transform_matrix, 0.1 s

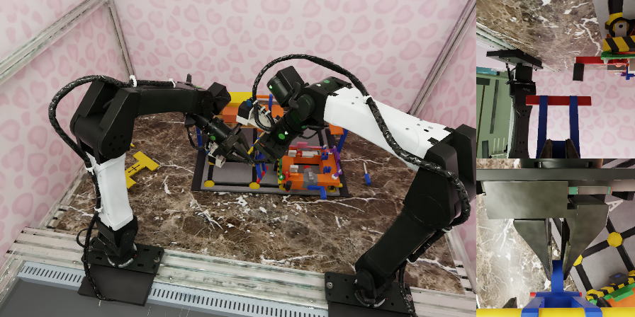R 240 -14 209, 12 49 -86, 95 -32 -5, 60. L 248 13 166, -29 -81 -51, 95 -31 -6, 11. Camera -278 -32 746, 67 10 -74, 15 -99 0
right matrix: 0.299 0.947 0.120 0.240 0.812 -0.319 0.488 -0.014 0.500 -0.048 -0.864 0.209; gripper: 0.060
left matrix: 0.111 0.950 -0.291 0.248 0.499 -0.306 -0.810 0.013 -0.859 -0.056 -0.509 0.166; gripper: 0.011

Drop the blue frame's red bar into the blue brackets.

right matrix: 0.309 0.943 0.124 0.242 0.808 -0.329 0.490 -0.013 0.502 -0.052 -0.863 0.202; gripper: 0.062
left gripper: 0.000
